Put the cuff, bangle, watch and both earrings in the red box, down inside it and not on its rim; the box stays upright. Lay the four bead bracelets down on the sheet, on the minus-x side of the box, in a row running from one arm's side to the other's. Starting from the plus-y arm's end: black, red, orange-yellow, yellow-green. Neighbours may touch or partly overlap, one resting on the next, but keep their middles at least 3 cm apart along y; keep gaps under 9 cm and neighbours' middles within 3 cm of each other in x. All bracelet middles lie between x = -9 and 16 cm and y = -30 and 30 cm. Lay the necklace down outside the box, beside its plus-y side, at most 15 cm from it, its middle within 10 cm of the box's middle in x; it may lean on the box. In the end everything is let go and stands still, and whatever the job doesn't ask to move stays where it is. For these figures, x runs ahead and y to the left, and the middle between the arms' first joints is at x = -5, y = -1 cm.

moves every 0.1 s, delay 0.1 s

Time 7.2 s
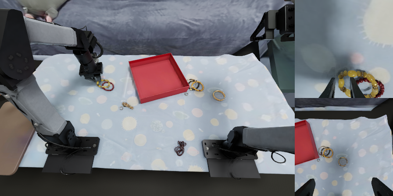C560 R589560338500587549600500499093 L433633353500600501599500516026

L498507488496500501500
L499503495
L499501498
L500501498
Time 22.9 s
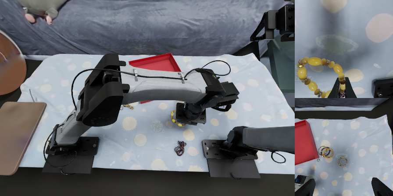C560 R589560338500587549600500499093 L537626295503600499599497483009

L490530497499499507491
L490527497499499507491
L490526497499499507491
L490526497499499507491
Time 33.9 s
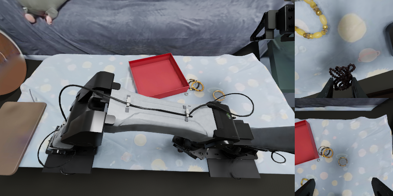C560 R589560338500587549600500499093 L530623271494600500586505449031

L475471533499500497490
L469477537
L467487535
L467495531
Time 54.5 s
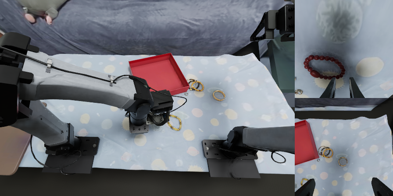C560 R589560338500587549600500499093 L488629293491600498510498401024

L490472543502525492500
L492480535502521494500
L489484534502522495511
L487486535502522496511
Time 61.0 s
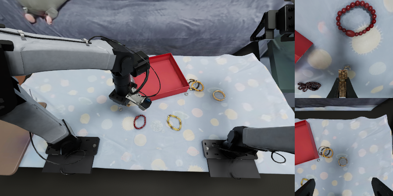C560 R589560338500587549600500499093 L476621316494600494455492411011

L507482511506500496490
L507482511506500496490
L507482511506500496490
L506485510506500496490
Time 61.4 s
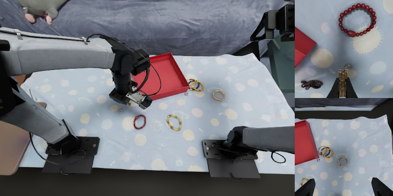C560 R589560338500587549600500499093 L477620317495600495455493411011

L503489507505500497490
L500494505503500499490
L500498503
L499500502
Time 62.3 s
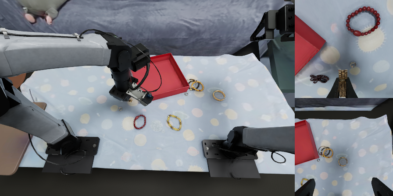C560 R589560338500587549600500499093 L478616318498600499455498411012

L514479511500490500490
L523476519500488500490
L530487526500488500490
L531501526498488502490
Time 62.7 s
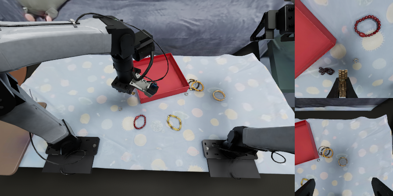C560 R589560338500587549600500499093 L483607323500600501462501408012

L528507523497489503490
L528514523497489503490
L529518524498489502490
L527521522498490502490
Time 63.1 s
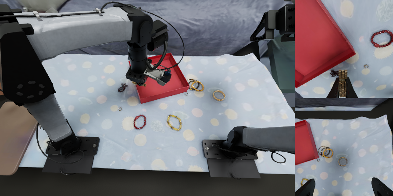C560 R589560338500587549600500499093 L494606332501600501471501404012

L521532517497490503490
L516541513497490503490
L513543510497491503490
L508543506498490502490
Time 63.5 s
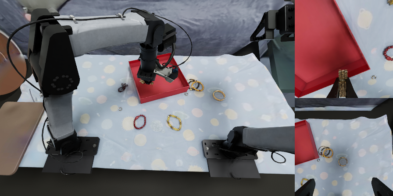C560 R589560338500587549600500499093 L501613338500600500479500402012

L503541502498490502490
L498540497497490503490
L493541493495491505490
L492540493495491505490
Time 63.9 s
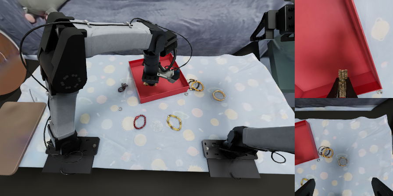C560 R589560338500587549600500499093 L504621341502600503487503401012

L492536493495492505490
L492533493495493505490
L493528493496494505490
L493528493496495505490
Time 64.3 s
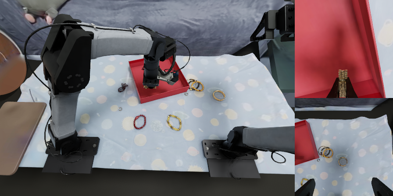C560 R589560338500587549600500499093 L504626340502600502493502400012

L493528493496496504490
L492530492496497505490
L491531492495497505490
L492528492495498505490
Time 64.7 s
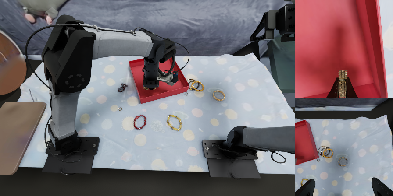C560 R589560338500587549600500499093 L504628340502600503496503400012

L492525492496498505490
L492522493496498505490
L492522493496498504490
L493521493496499504490
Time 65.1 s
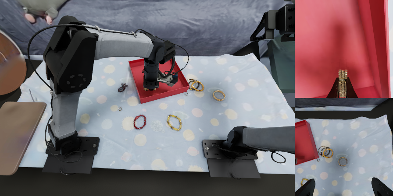C560 R589560338500587549600500499093 L504629340501600502497502400012

L492521493496499504490
L493517494496499504490
L496510496498499502490
L499504498
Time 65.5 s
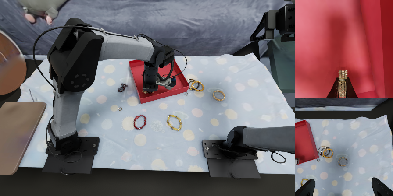C560 R589560338500587549600500499093 L502634339498600499498499400012

hold
hold
L500501499500500500519
L500501499500500500519
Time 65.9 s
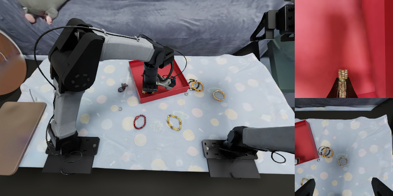C560 R589560338500587549600500499093 L502634339498600499498499400013

L500501500500500500515
L499501502
L499501502
hold
L502493503
L505485506
L502467504501497500500
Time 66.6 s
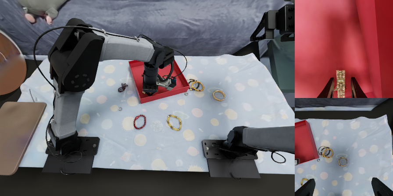C560 R589560338500587549600500499093 L502634338498600498498497400029

L501451503502494499500
L488444493503492497500
L476439485505491495500
L468447479505492495500
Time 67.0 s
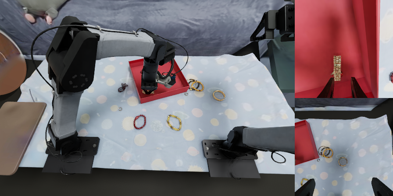C560 R589560338500587549600500499093 L499626335494600495503496400030

L464463477503493496500
L463479477501493498500
L472486485501494499500
L475488487502494497500
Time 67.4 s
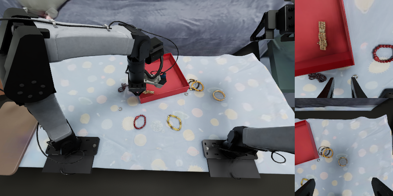C560 R589560338500587549600500499093 L487617327495600496509497400030

L473490485503494496500
L465491480502494497500
L476489487502495497500
L481498490503495497500
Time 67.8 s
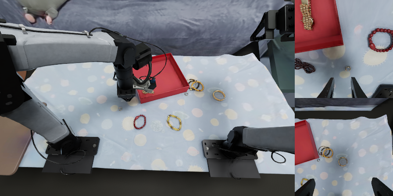C560 R589560338500587549600500499093 L477618320495600496514497401030

L483506491502494497500
L481509489501494498500
L484506492502495498500
L491499497502496497500
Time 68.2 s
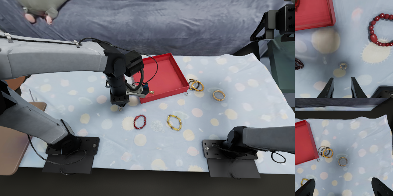C560 R589560338500587549600500499093 L471623316495600497518497402030

L496499500502497497500
L500500503502497497500
L499502502502497498500
L499501502502497498500
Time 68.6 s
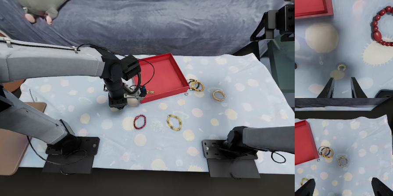C560 R589560338500587549600500499093 L469626315496600497520498402030

L499502501501497498500
L499502501501497499500
L499502501
L499502502
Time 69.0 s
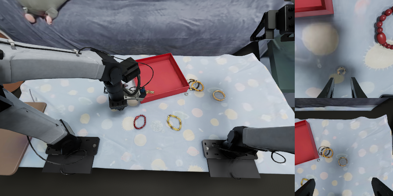C560 R589560338500587549600500499093 L469628315497600498522499402030

hold
L499498501
L499497501
L499497502
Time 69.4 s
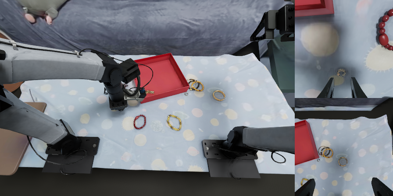C560 R589560338500587549600500499093 L469629315497600498523499403030

L499497502
L500497501
L500497501
L501497501
L501497502
L501497501
L502497501
L502498502
L502497502
L499502500
L497506498
L494509496
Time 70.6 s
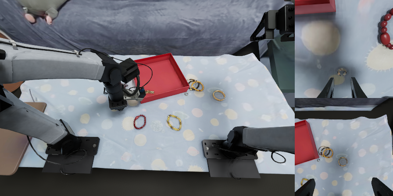C560 R589560338500587549600500499093 L468629315497600498524499403030

L492510494
L493511494
L495511496
L496512496
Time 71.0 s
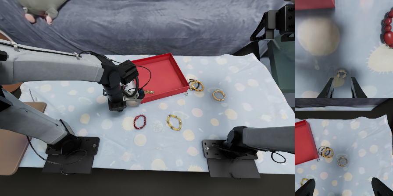C560 R589560338500587549600500499093 L467631315498600499524499403030

L495511495
L495511495
L495512496
L495511495
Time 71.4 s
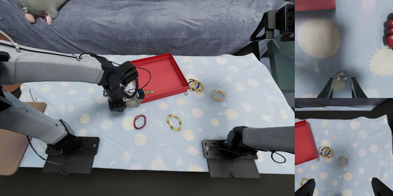C560 R589560338500587549600500499093 L468632315499600500524500403030

L494511494
L493510494498500502500
L494510494
L494510495
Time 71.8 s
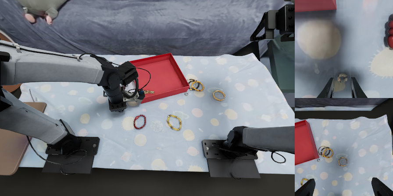C560 R589560338500587549600500499093 L468633315499600500524500403030

L495509495
L495507495
L497505497
L499503499
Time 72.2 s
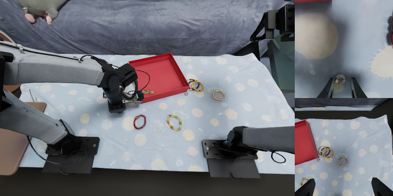C560 R589560338500587549600500499093 L467635314498600499524500403030

hold
hold
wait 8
L499502500499500500470
L499502500499500500470
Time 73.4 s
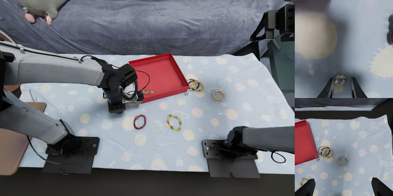C560 R589560338500587549600500499093 L466635314498600500524500403022

L500501498499501500486
L500501498499501500486
L499501498499501500486
L502499500
L504497503
L504488503
L504480502
L504471502
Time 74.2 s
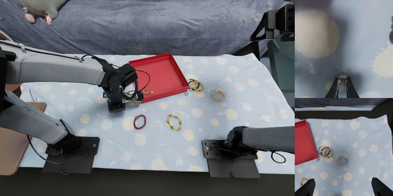C560 R589560338500587549600500499093 L466634314496600498525499403015

L505466504502501497490
L507470506504501495490
L510478508505501494490
L508485507504501495490
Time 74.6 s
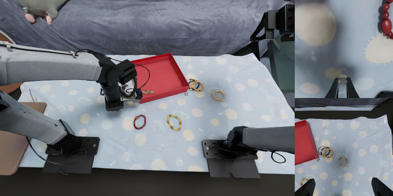C560 R589560338500587549600500499093 L465629313494600496525498403015

L507487506503501496490
L507487506503501496490
L507487506503501496490
L507489505503501496490
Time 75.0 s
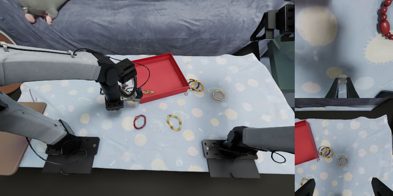C560 R589560338500587549600500499093 L465628314495600497524499403015

L504493503
L502497500
hold
hold
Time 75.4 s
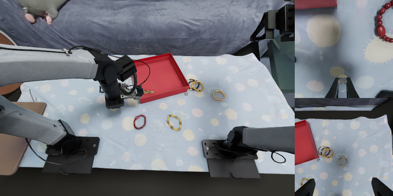C560 R589560338500587549600500499093 L466626315498600500524500403015

hold
L502491501
L502484503
L510475515
L517471524
L522479533
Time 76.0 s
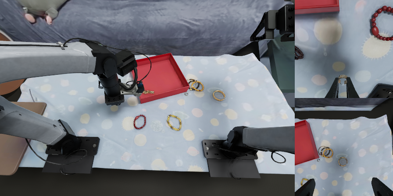C560 R589560338500587549600500499093 L468618317499600500524500403015

L522493534
L519501531497500503490
L519505531497500503490
L521506534498500502490
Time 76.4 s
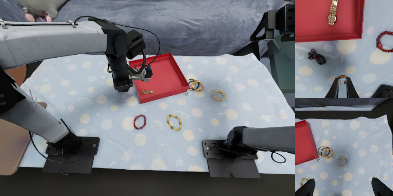C560 R589560338500587549600500499093 L476612329500600501524501403015

L520509533498500502490
L520511533498500502490
L521513533497501503490
L520514532497501503490
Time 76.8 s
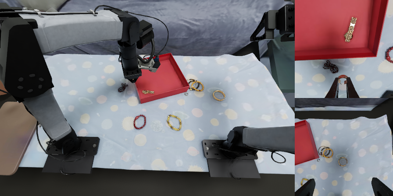C560 R589560338500587549600500499093 L484611341500600501525501403015

L519521531498501502490
L519527531
L517529528497500502490
L512536521497500503490
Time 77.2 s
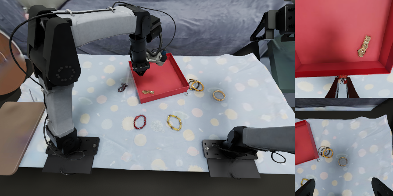C560 R589560338500587549600500499093 L492614352501600502524502403015

L507539513497500503490
L504538509497500503490
L503535506
L501532504
